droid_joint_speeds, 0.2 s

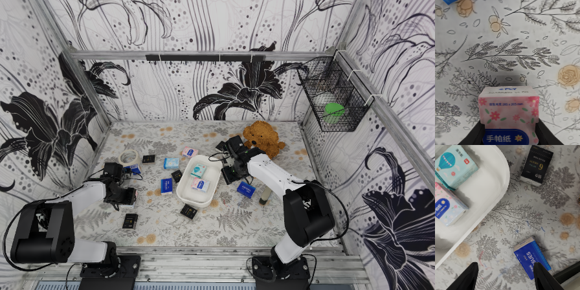R joints 26 92 68 -45 0 1, 321 -144 119, 31 16 -94, 44 -90 0, 63. L joints 2 80 36 -30 2 4, 255 308 29, 27 -1 -96, -4 -100 0, 44. Camera -142 -84 888, 63 1 -77, 1 -100 0

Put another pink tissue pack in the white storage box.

[0.00, 0.00, 0.00, 0.00, 0.00, 0.00, 0.29, 0.00, -0.15, 0.26, -0.38, 0.00, 0.00, 0.66]
